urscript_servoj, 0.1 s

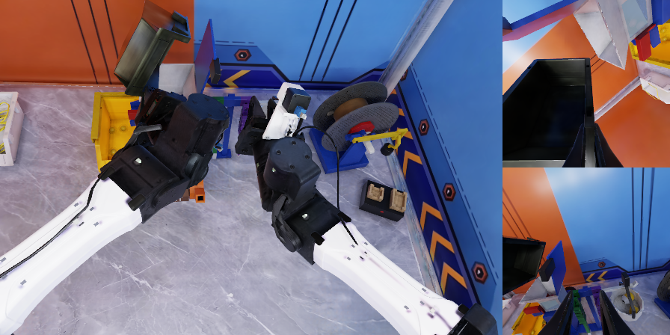R joints 33 83 63 19 31 16, 427 -126 341, 100 4 -2, 3 -97 -25, 31. L joints -46 107 106 -27 -62 103, 440 65 345, 92 33 -22, -37 52 -77, 10. Camera 6 2 847, 50 -16 -85, -9 -99 14
servoj([0.5811, 1.4444, 1.0982, 0.3253, 0.5439, 0.2748]) # right
rq_move(171) # right
servoj([-0.8018, 1.8718, 1.8548, -0.4683, -1.0893, 1.7899]) # left
rq_move(227) # left

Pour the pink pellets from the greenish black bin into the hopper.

rq_move(170) # right
servoj([-0.8019, 1.8882, 1.8466, -0.4775, -1.1138, 1.7997]) # left
rq_move(255) # left
